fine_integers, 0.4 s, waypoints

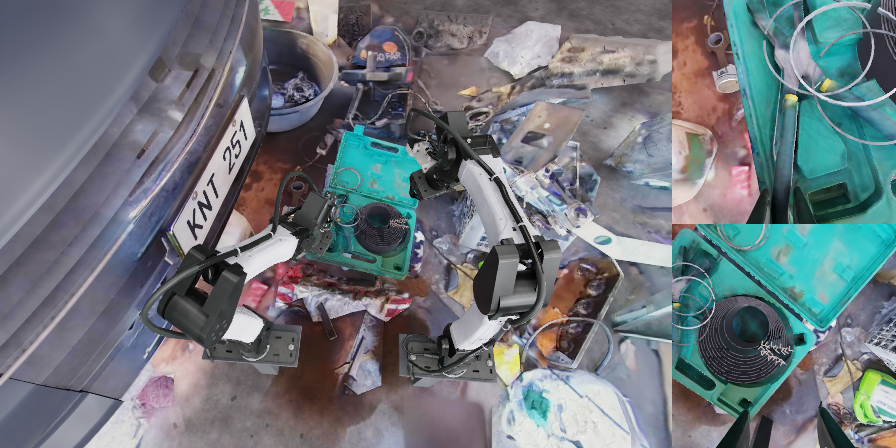R 353 -137 511, 29 21 -93, 50 -86 -4, 40. L 282 112 381, 50 -9 -86, -38 -92 -12, 13. Camera -186 33 1276, 49 3 -87, 8 -100 1
35300,-13696,51106,-28646,-7625,-5084,3955,28176,11166,38056,-29500,6308,-8221,1285

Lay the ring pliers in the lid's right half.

32417,-7018,50423,-27167,-5641,-4756,3972,29772,10659,45116,-29136,6181,-9488,0
